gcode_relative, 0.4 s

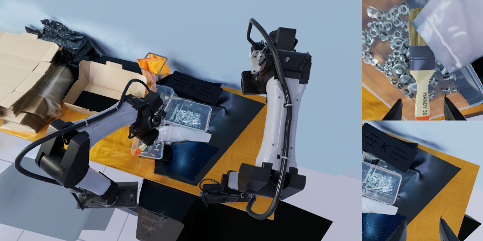R 278 -278 301, 48 -2 -88, 1 -100 3, 36. L 209 88 58, -1 0 -100, -64 -77 1, 46. Camera -132 -41 827, 49 -2 -87, -3 -100 0

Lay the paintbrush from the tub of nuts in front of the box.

T1 G91 G1 X0.0 Y0.0 Z0.0 A0.0 B0.0 C0.0 S35.6
T2 G91 G1 X-0.3 Y0.1 Z-12.4 A0.1 B0.3 C-0.1 S45.6
